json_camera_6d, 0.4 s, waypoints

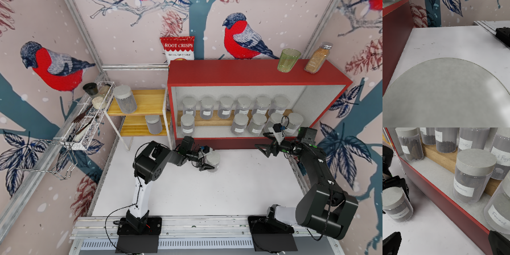R 353 63 786, -69 -22 69, 67 -56 49, 91. L 123 191 894, 96 26 12, -12 76 -64, 80. Camera 883, 0 -65 -76
{"right": {"position": [0.353, 0.063, 0.786], "rotation": [-0.279, -0.800, -0.532, 0.667, -0.560, 0.492], "gripper": 0.091}, "left": {"position": [0.123, 0.191, 0.894], "rotation": [0.262, -0.601, -0.755, -0.122, 0.755, -0.644], "gripper": 0.080}}

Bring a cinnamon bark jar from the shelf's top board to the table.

{"right": {"position": [0.353, 0.063, 0.785], "rotation": [-0.278, -0.799, -0.534, 0.666, -0.561, 0.492], "gripper": 0.092}, "left": {"position": [0.121, 0.194, 0.896], "rotation": [0.270, -0.609, -0.746, -0.120, 0.748, -0.653], "gripper": 0.073}}
